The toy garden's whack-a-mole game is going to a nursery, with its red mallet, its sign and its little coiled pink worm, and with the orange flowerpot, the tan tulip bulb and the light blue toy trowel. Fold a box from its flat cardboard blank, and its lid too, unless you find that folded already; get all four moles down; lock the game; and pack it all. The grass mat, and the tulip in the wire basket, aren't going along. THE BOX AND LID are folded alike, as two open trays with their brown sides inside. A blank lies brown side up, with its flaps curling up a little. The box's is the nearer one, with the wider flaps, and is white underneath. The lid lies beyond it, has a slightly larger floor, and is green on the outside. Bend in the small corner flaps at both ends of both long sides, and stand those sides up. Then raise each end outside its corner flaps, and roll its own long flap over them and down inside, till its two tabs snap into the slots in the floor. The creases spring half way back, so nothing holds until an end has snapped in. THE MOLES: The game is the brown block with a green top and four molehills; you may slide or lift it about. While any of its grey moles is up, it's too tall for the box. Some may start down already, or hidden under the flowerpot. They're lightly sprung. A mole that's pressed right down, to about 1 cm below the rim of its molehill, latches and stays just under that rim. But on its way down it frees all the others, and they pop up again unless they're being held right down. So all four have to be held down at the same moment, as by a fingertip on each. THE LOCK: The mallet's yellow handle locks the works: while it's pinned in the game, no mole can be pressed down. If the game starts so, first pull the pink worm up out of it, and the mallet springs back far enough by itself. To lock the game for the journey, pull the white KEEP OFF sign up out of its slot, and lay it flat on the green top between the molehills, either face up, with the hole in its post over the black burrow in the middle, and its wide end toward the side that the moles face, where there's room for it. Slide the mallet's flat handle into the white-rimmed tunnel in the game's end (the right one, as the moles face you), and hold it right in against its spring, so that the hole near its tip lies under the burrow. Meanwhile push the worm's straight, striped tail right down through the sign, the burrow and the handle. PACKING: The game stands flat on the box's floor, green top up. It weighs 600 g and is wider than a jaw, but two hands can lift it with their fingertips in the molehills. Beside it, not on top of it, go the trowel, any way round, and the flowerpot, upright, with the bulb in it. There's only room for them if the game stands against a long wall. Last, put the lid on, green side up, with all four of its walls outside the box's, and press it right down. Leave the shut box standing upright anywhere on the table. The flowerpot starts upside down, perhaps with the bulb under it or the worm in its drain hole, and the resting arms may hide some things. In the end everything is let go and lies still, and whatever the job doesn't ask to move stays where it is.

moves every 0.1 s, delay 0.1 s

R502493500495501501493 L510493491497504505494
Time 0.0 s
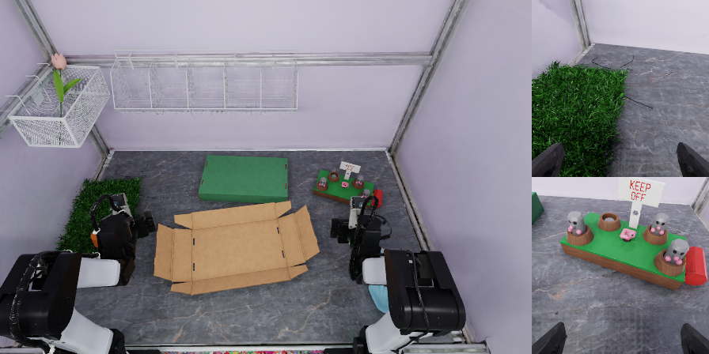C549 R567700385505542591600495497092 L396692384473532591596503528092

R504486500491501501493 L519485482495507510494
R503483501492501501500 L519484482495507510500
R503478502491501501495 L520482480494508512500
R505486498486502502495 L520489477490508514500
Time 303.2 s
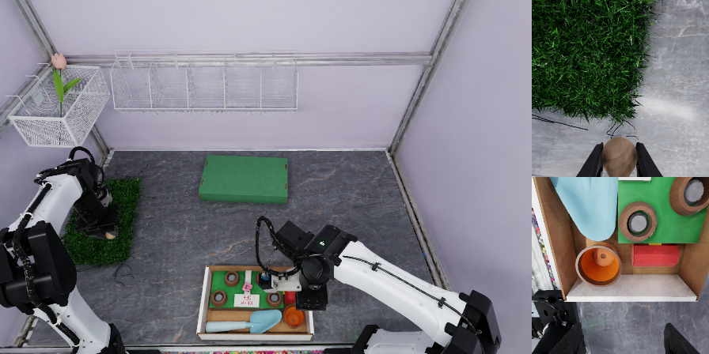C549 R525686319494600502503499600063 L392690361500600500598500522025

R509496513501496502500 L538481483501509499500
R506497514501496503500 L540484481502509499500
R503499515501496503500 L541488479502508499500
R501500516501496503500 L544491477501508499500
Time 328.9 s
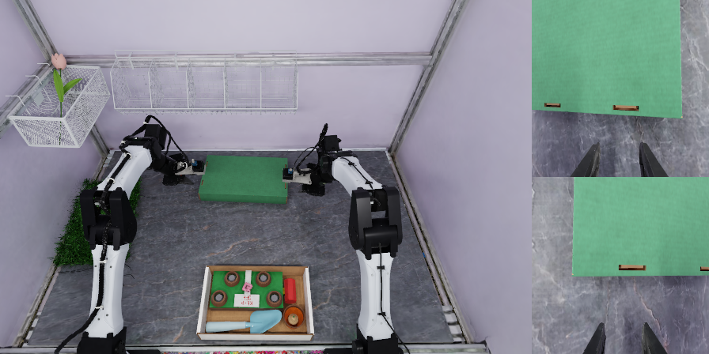C549 R529704416455584530504468595029 L437700422548584526494533406031

R485514501 L503519495
R484511502502502500500 L503509499502500498500
R486507504 L507494504505500498500
R488503505502503499500 L510488506505500498500
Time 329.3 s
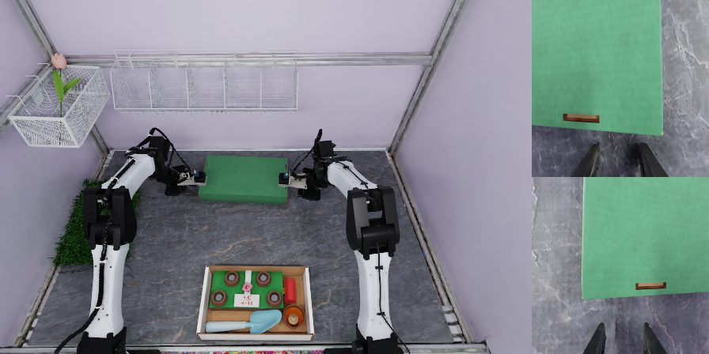C549 R525709414454584529505470595029 L437710419548585522494528404031

R490499507502502499500 L512487504504500498500
R490499506502502498500 L512487502503500498500
R489500506 L514487502503500498500
R489498507502502498500 L516487501503500498500
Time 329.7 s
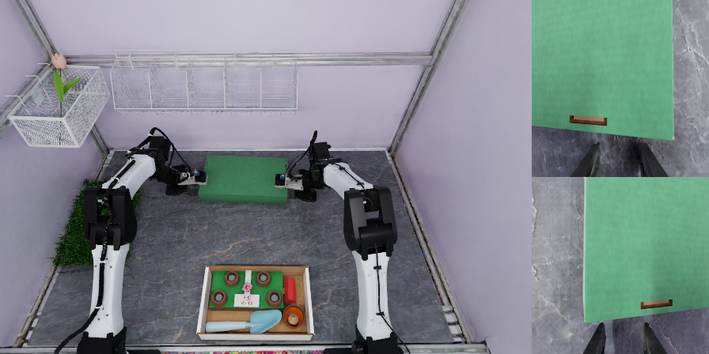C549 R523709414455584529506470595029 L438710420548585523494529404031

R491497507502502499500 L514487501503500498500
R494496508503502499500 L510488501503500498500
R497495509503502499500 L506488501503500499500
R497494510504501499500 L505487501503500499500
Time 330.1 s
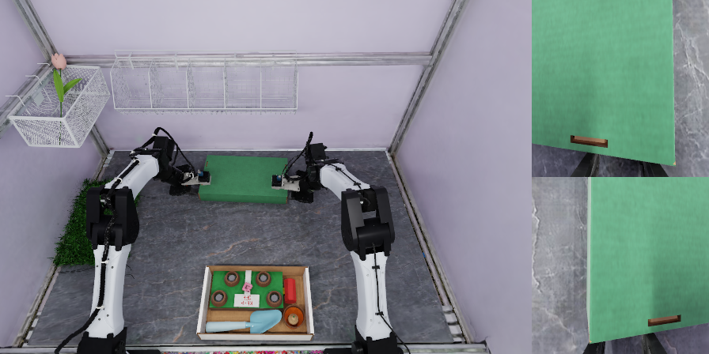C549 R521710413455585529506471595029 L440710420549584523494529405031

R497494509503501499500 L505487500
R497494509503501499500 L504487501
R498494509503501499500 L504487500
R498494508503501499500 L504488501
R498494508503501499500 L504488501
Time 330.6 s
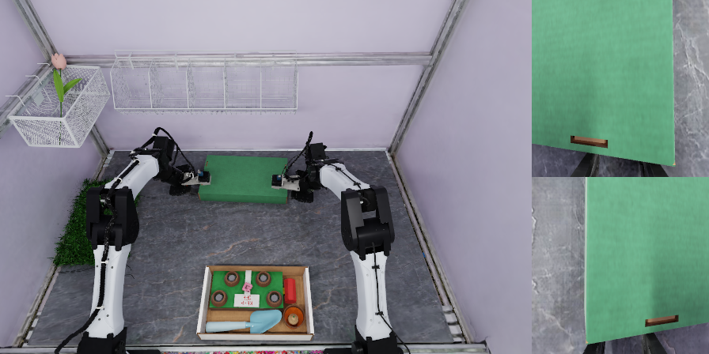C549 R521710414455585529506471595029 L440710420549584523494529405031

R498494508503501499500 L505488501
R498494508503501499500 L505488501
R498494508503501499500 L504488501
R498495506503501499500 L504488501
R498497504 L504488501
R498499502 L504488501
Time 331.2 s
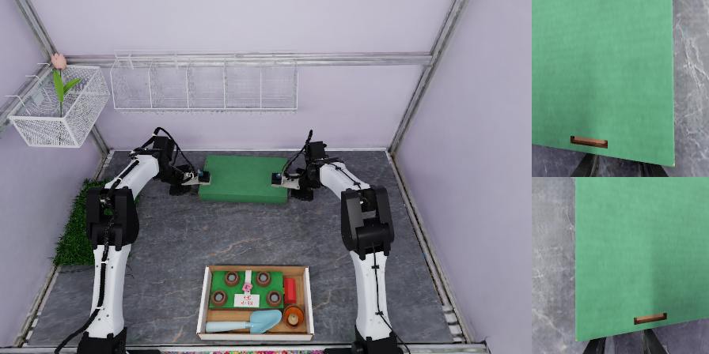C549 R521709415456584531506469595029 L440710420549584523494530405031

R498499501 L505488501
R498499501 L505488501
R498499501 L504489501
R498499501 L504491500
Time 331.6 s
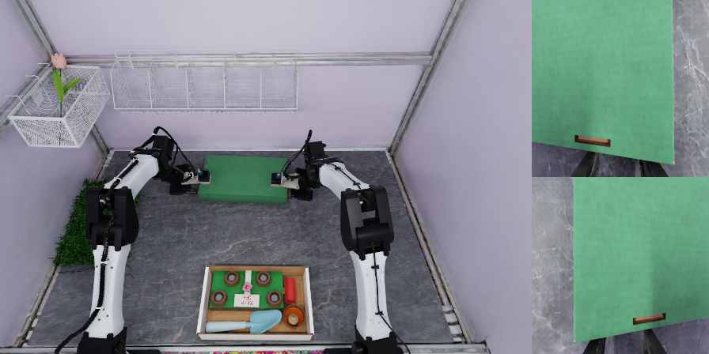C549 R521709415456584531507468595029 L440709420549584524494531405031

R498499501 L504493499
R498499501 L504493499
R498499501 L504493500
R499499501 L504492501
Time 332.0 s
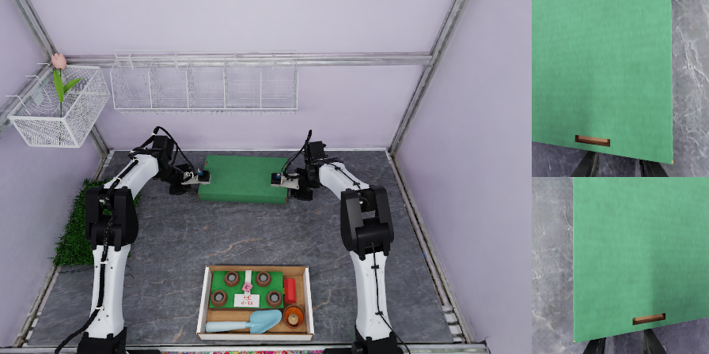C549 R521709416456584531507468595029 L440709420549584524494530405031

L504492500
L504492501
L504492500
L504492500
L504492500
R497498500 L507491500
R495497500 L509490500
R496498489 L511491489
R498498478500499500500 L512493477
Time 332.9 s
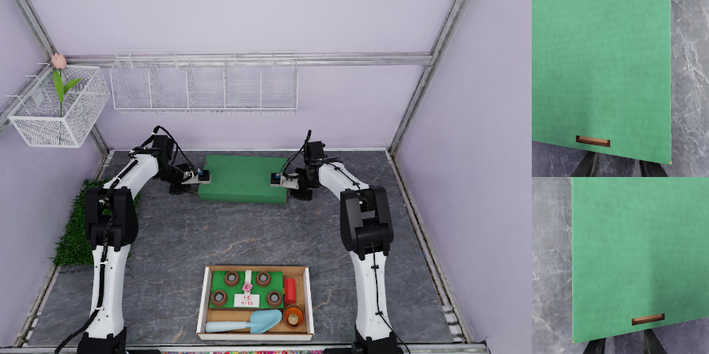C549 R521709416457584532507468594029 L440708419548584525495531405031

R499498466 L514494467501500499500
R499490462501497501500 L515492468503500498500
R498486462502497502500 L515492471504500498500
R498486464503496502500 L515493473505500498500
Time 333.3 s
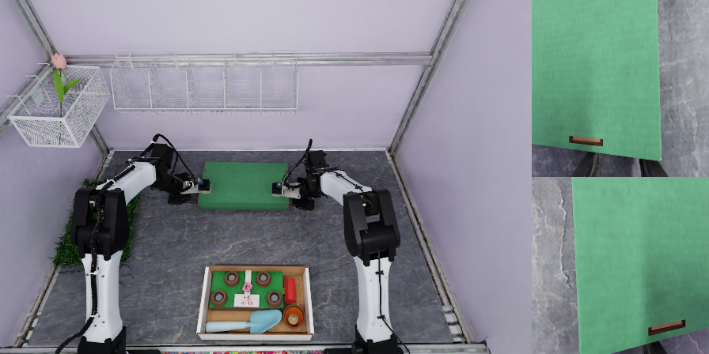C549 R522712405458586529506471595029 L442708406547585523496528404031

R497486465504496502500 L515494473505500498500
R497485466504496503500 L514495472504500498500
R497486466504496503500 L514495472504500498500
R496485467505496503500 L514495473504500498500
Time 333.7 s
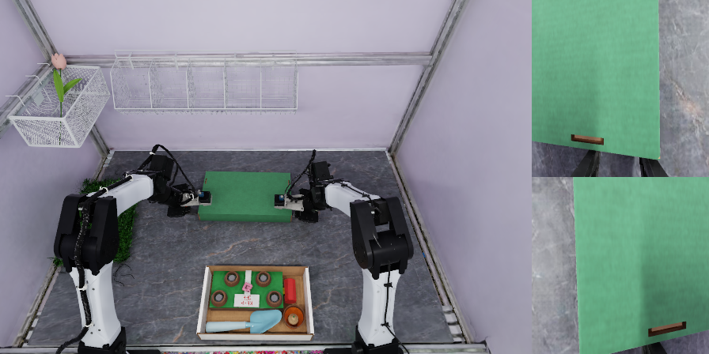C549 R524712393459587528506472596029 L444708394547585524497529404031

R496486466505495503500 L514496472504500498500
R496486466505495503500 L514496471503500498500
R495487469504495503500 L514496473503500497500
R495487473504495503500 L513496477503500497500
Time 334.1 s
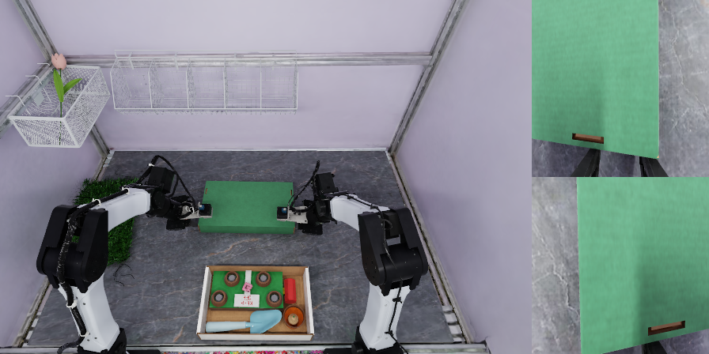C549 R526711382459587528505471596029 L445707383546585525497530405031

R494487477504495504500 L513497482503500497500
R493488484504496504500 L512497490502500497500
R492489486504496504500 L511498492502501497500
R492489487504496504500 L511498493502501497500
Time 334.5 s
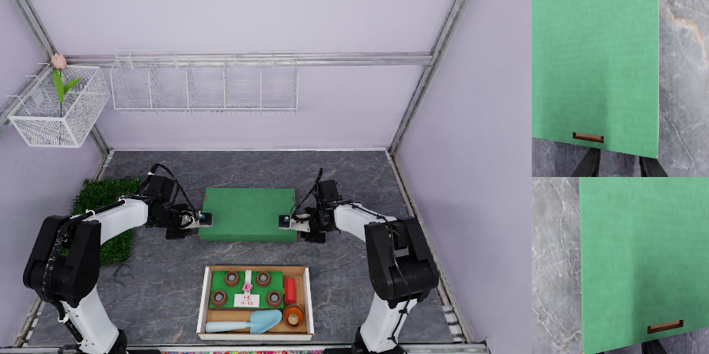C549 R526711377459587528503471596029 L446707378546585527499531405031

R492489486503496504500 L511498491501501497500
R492489486503496504500 L511497491501501497500
R492489487503496504500 L511497492501501497500
R492490486503496504500 L511498491501502497500
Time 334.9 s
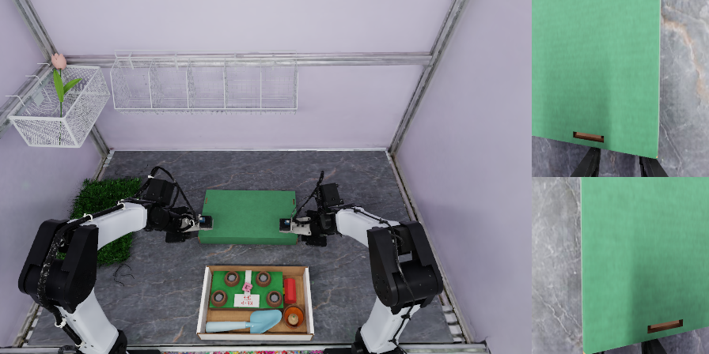C549 R527711374458586528503470595029 L447707375545585527499531405031

R492490487503496504500 L512498491501502497500
R492490490503496504500 L511498494501502497500
R491490493503496504500 L511498496501502497500
R491490495503496504500 L510498499501501497500
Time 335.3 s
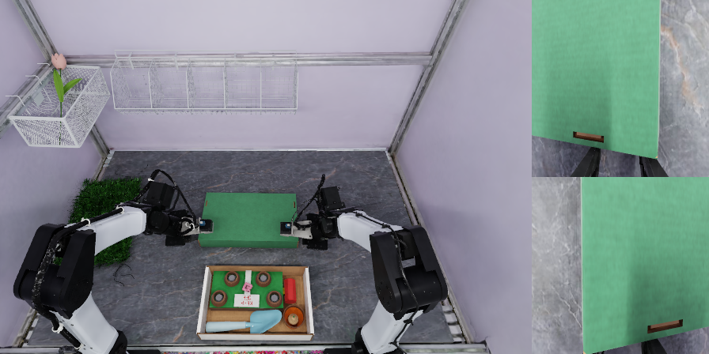C549 R527711372458586528503470595029 L447707372545585527499531405031

R491490495503496504500 L510498499501502497500
R491490495503496504500 L510498499501502496500
R491490495503496504500 L510498499501502496500
R491490495503496504500 L510498499501502496500
R491490495503496504500 L510498499501502496500
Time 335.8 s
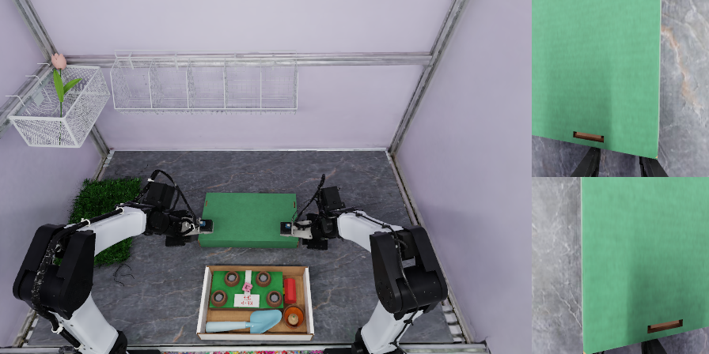C549 R527710371458586529503470595029 L447707372545585528499531405031

R491491496503496504500 L510498500501502496500
R491494497502497504500 L511497500501502496500
R492497498500497503500 L511497500501502496500
R493498498500498503500 L511497500501502496500
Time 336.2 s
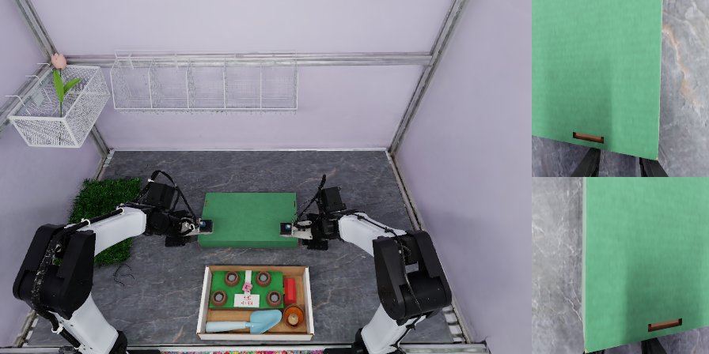C549 R527709371458585530502467594029 L447707372544585528499531405031

R493498497499498503500 L512496500501502496500
R493498497499498503500 L512496500501502495500
R493498497499498503500 L512496500501503495500
R493498497499498503500 L512496500501503495500
R493498497499498503500 L512496500501503495500
R493498497499498503500 L512496500501503495500
R493498497499498503500 L512496500501503495500
R493498497499498503500 L512496500501503495500
R494498497499498503500 L512497500501503495500
R494498497499498503500 L512496500501503496500
R494498497499498503500 L511496500501502496500
R501498497499498503500 L504496500501502496500
R507497497499498503500 L497496500501502496500
R514497497499498503500 L491495500501502496500
R520498497 L485495500501502496500
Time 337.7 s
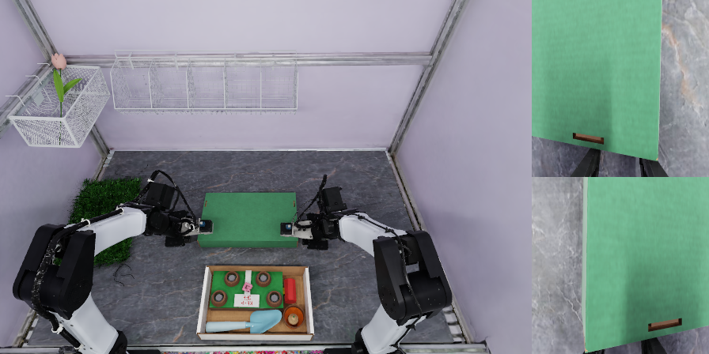C549 R527708371454584530501467594029 L447707372546584527499531405031

R520499506492500500516 L486495509495502498514
R517501515485500498516 L487497518487501500514
R517502523480502496526 L489500524482500502524
R518508519478503495517 L488508518479500504516
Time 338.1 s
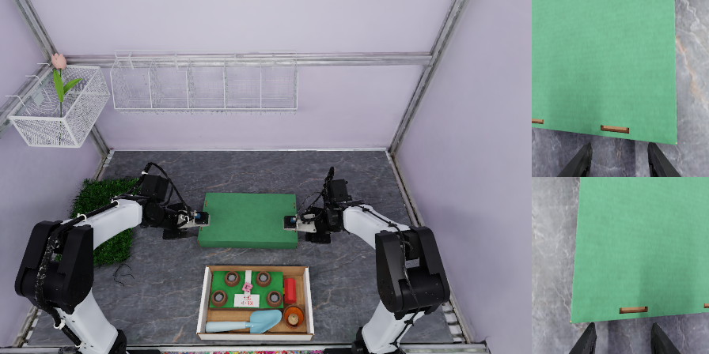C549 R526703378449582525499470596051 L447701381552582525499530404053

R520514505477503494510 L485515503477499505509
R521517494480503493500 L485516493480499505500
R521516493482503493517 L484515493482499505517
R521515494483503493517 L485514494484499505516
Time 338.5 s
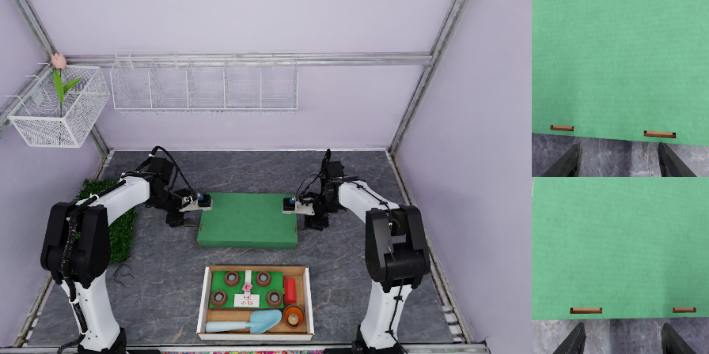C549 R526703382449585514498483599068 L447701384552585513498516401069

R521514500485503494509 L485513499485499505509
R521514501485504494500 L484513499486499505500
R522514499485504494500 L484513498486499504500
R521514499485503493500 L484513498486499504500
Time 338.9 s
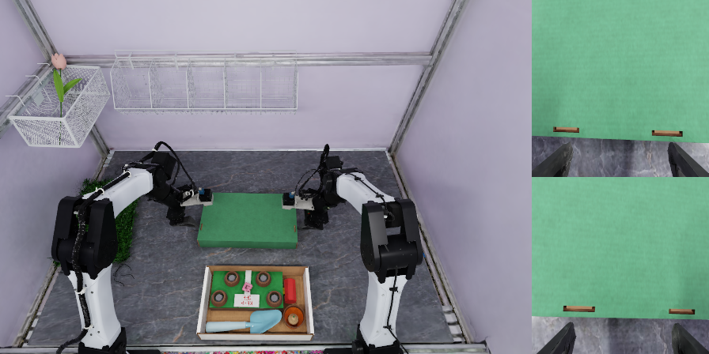C549 R526703385449586507498490600077 L447701388551586507498510401078

R521514497487503493500 L484513496487499504500
R521514494489503494500 L485514493489499505500
R522515491490503494500 L485514491490500505500
R521515492491503494500 L485514491491500504500
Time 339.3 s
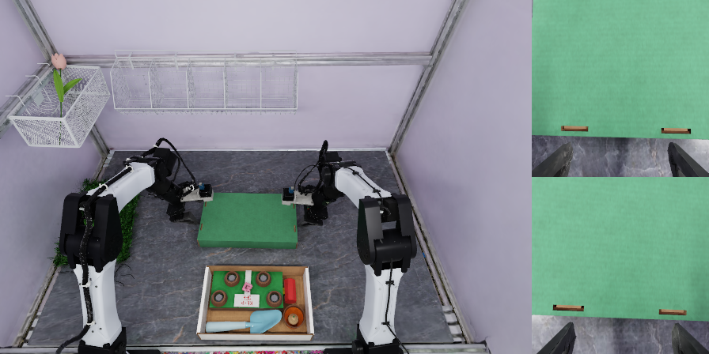C549 R526702386449586504498495600077 L447701388551586503498505400078

R521515494492503494500 L486514493493500504500
R520514495493503494500 L486514493493499504500
R520514496493503494500 L486514494493499504500
R520514496493503493500 L486515494493499504500
R520514496493503493500 L485514494493499505500
R521514496493503493500 L485514494493499505500
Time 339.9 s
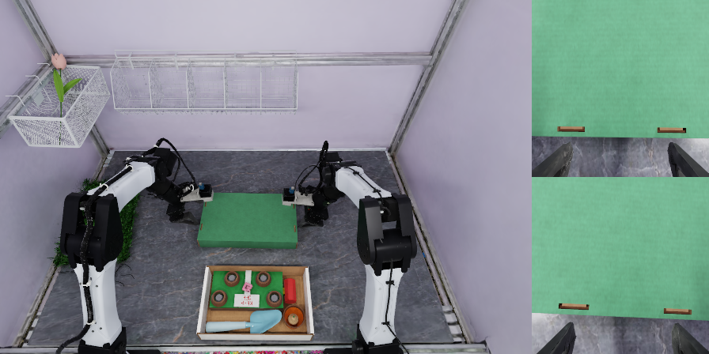C549 R526702386449586503498495600077 L447701388551586502497504400078

R521515496493503493500 L485514494494499505500
R520515496493503493500 L485514495494499504500
R520515496493503493500 L485515495494499504500
R521515496493503493500 L485514495494499505500
R521515496493503493500 L485515495494499505500
R520515496493503493500 L485514495494499505500
R520515496493503493500 L485514495494499505500
R521515496493503493500 L485514495494499505500
R521515496493503494500 L485514495494499505500
R520515496493503493500 L485515495494499505500
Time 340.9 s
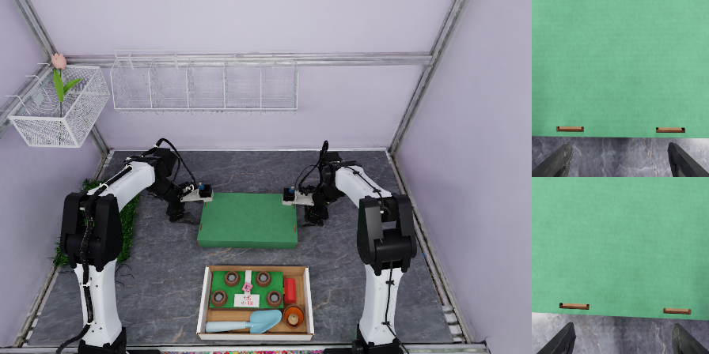C549 R526702386449586503498496600077 L447701388551586501497503400078

R520515496493503493500 L487513496495499504500
R521515496494503493500 L489509497496499504500
R521515496494503493500 L492506498498500503500
R521515496494503493500 L493505498498500503500
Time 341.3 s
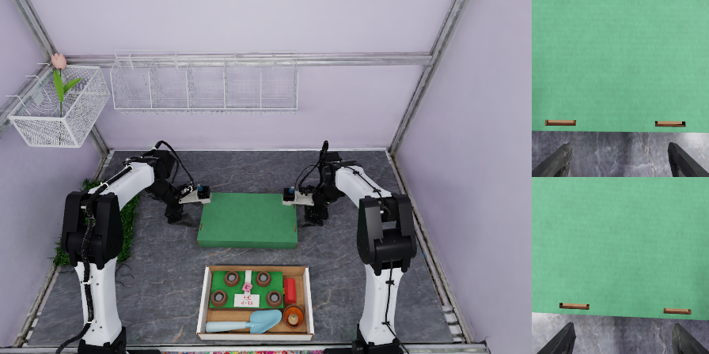C549 R526702386449586503498496600077 L445703387551586499498500400078

R520515495493503493500 L493505498498500503500
R521515495493503493500 L493505498498500503500
R519514496494503494500 L493505499498500503500
R517512497495502494500 L493505499499500503500
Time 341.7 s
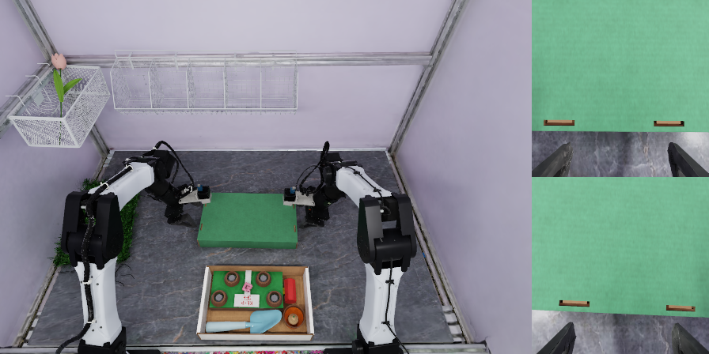C549 R527703385449586502499497600077 L445703387551586499498500400078

R516511497496502494500 L493505499499500503500
R516511497495502494500 L493505499498500503500
R515512498496502494500 L493507500498500503500
R513514499496502494500 L494508502498500503500
R512515501496503494500 L494509503498501503500
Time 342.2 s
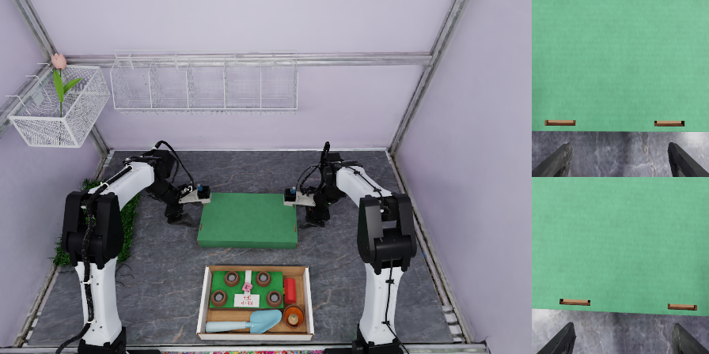C549 R527703385449586502499498600077 L445703387550586499498500400078

R511516501495503494500 L494510504499501503500
R511516502495504494500 L494510504499501503500
R511515504496504494500 L494509504498501503500
R512513504497504494500 L494508503499501503500
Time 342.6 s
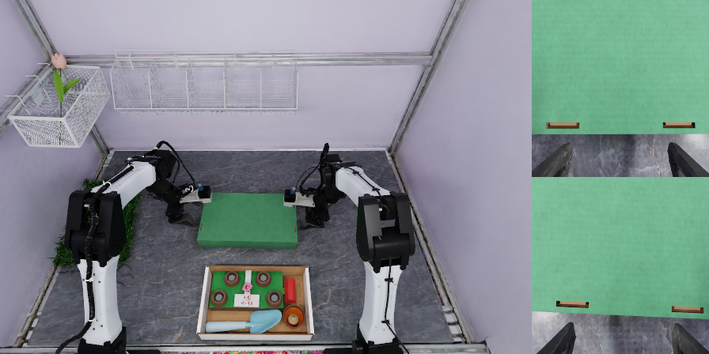C549 R527705385449586500500500600077 L445704389550586498497500400078

R512511503498503494500 L494507501499500503500
R512510502498503494500 L494506498498500503500
R512510502497503494500 L494506498498500503500
R512510501497503494500 L494506498498500503500
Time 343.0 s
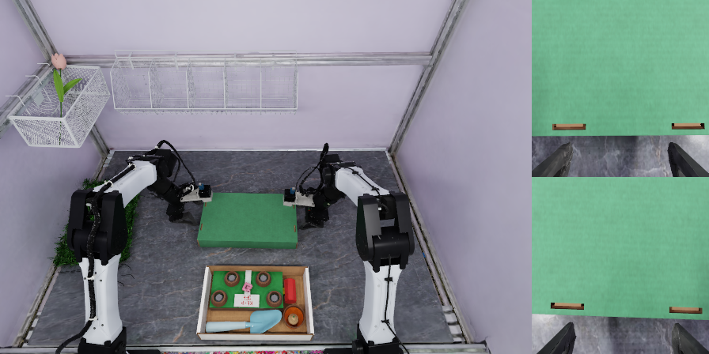C549 R527705386449586501501500600077 L445705390550586498497500400078

R512510501497503494500 L494506498498500503500
R512510501497502494500 L494506498498500503500
R512510500497502494500 L494505498498500503500
R512511500497502494500 L495503499
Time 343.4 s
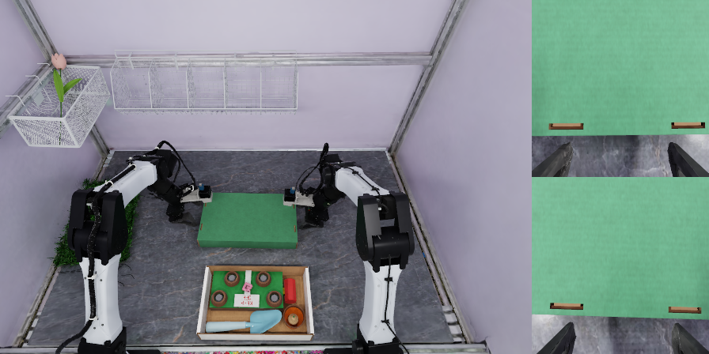C549 R527705386449586501501499600077 L445706389549587497497499400078

R512511500497502494500 L496501500
R512511500497502494500 L498500500
R512511500497502494500
R512511500497502494500
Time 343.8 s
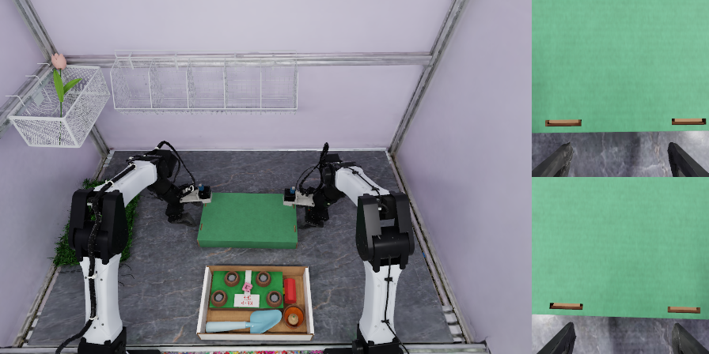C549 R527705386449586501501499600077 L444706390548587497497498400078

R512511500497502494500
R511509500497502494500
R509506500498502496500
R505502500499501497500
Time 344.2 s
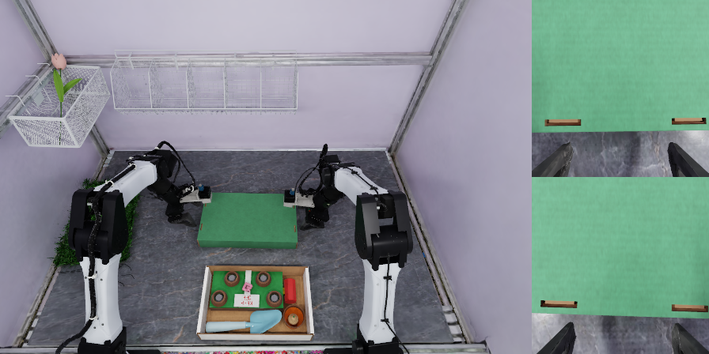C549 R529708387452588500501501600077 L444706389548588497497498400078

R504501499
R503500499
R503500499
R503500499
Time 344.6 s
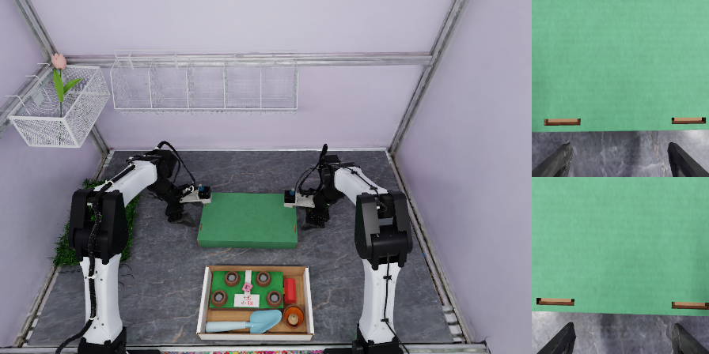C549 R529708387454589500502500600077 L444706389548588497497498400078

R503500499
R503500499
R502500499
R502500499
R502500499
R502500499
R502500499
hold
R497500499 L503501499
R493500499 L507501499
R490500499 L510501499
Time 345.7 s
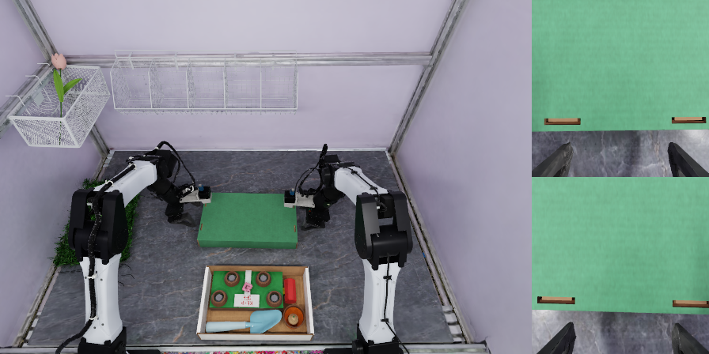C549 R529708387454589500502501600077 L444706389548588497497498400078

R489500500 L512501498
R488500500 L511501499
R488500501 L513501499
R489501501 L513501499
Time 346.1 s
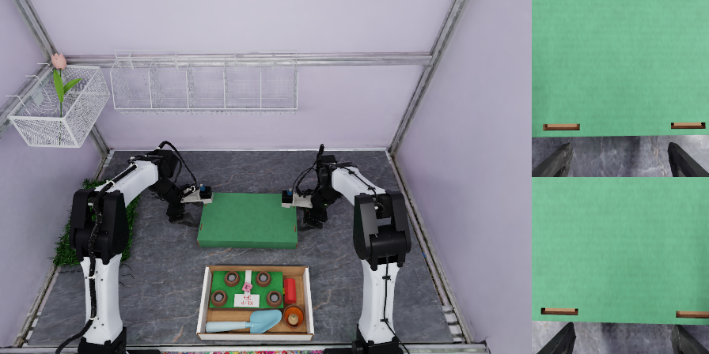C549 R527708386454589499503503600077 L445706389548588496497498400078

R489501502 L512501499
R491501502 L509501499
R493500502 L508501499
R493500503 L508501499
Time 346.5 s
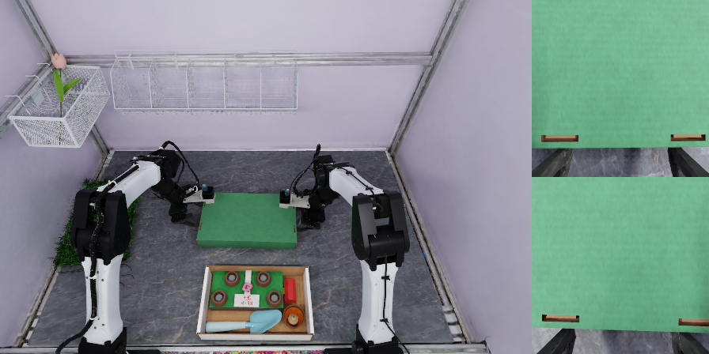C549 R526708385455589499503503600077 L446706389547588497497498400078

R493500503 L509501498
R493500503 L508501498
R493500502 L508501498
R493499502 L508500498
R493499502 L508501498
R493499502 L509500498
R493499502 L509500498
R493499502 L509500498
R494499502 L509500498
R495499502 L510500498
R495499501 L510500498
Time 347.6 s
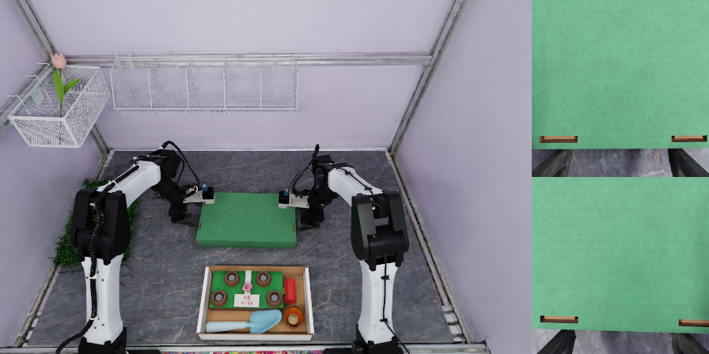C549 R526708386456590499503502600077 L446707389546589497497498400078

R496499501 L510499498
R496499501 L511499498
R495499501 L511499498
R496499501 L511499498
R496499501 L511499498
R496499501 L511500498
R496499501 L511499498
R496499501 L510499498
R496499501 L511499498
R496499501 L511499498
R496499500 L511499498
R496499500 L511499498501500497500
R497499500 L511499498501500497500
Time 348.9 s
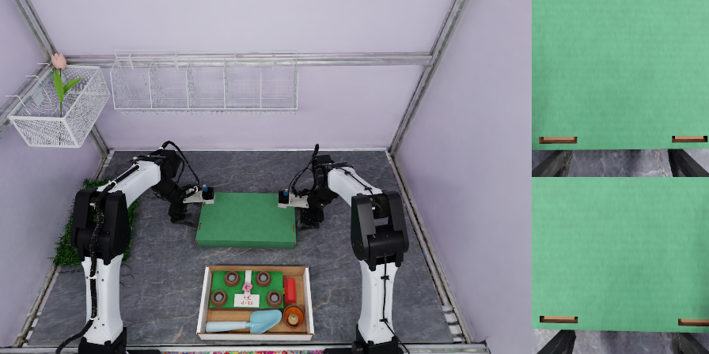C549 R525708386456590500503502600077 L445707389545589497498498400078

R497499500 L512499497500500497500
R497499499 L512497497500500496500
R498499499 L512497498500500496500
R498500499 L512497498500500496500
R496500499 L513497498500500496500
R494499499 L514497498501500496500
R493500499 L515497498501500496500
R491500500 L515497498500500496500
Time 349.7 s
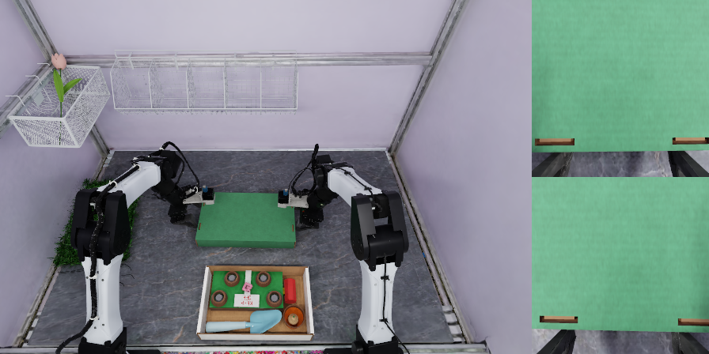C549 R525708386455590500503502600077 L445707389544590497498498400078

R492495499 L516492498500500496500
R492491499 L516487498500500495500
R493487499 L517482498501501495500
R494483499 L518478499501501494500
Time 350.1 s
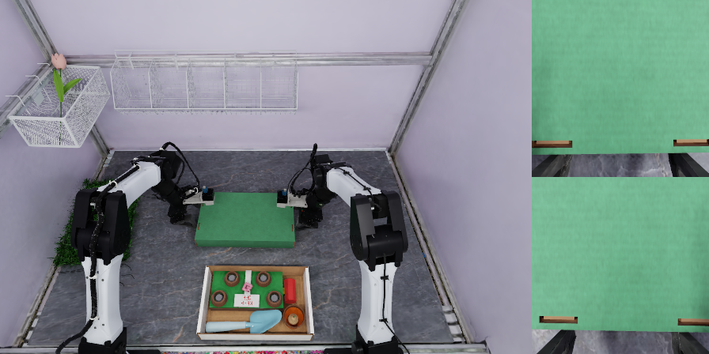C549 R524708387456590500502501600077 L444708389543590497498498400078

R495475494 L519468495501501494500
R496467489 L520459490501501493500
R497461484 L521452485501501493500
R497452482 L522444483502501493500
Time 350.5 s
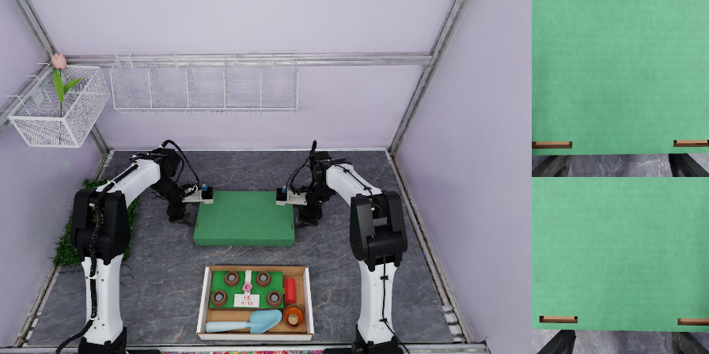C549 R524704385456590498502503600077 L444705388542591495498495400078

R498446482501501503500 L522438484503501493500
R499445482502501503500 L523437484504501493500
R498459485 L523451486503501493500
R498472487 L522465488502501493500
